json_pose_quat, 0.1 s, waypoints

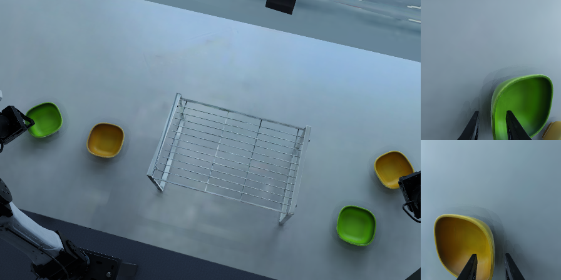R 392 -441 43, 45 8 -89, -70 -59 -41, 32. L 305 556 40, 41 -15 -90, 59 -71 39, 32. Camera 59 -15 1057, 31 8 -95, 25 -97 0
{"right": {"position": [0.392, -0.441, 0.043], "rotation": [0.140, -0.872, 0.431, -0.187], "gripper": 0.032}, "left": {"position": [0.305, 0.556, 0.040], "rotation": [0.149, 0.909, 0.352, 0.168], "gripper": 0.032}}

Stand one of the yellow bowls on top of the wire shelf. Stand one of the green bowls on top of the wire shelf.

{"right": {"position": [0.392, -0.439, 0.033], "rotation": [0.139, -0.874, 0.432, -0.174], "gripper": 0.000}, "left": {"position": [0.304, 0.551, 0.032], "rotation": [0.150, 0.909, 0.355, 0.158], "gripper": 0.000}}
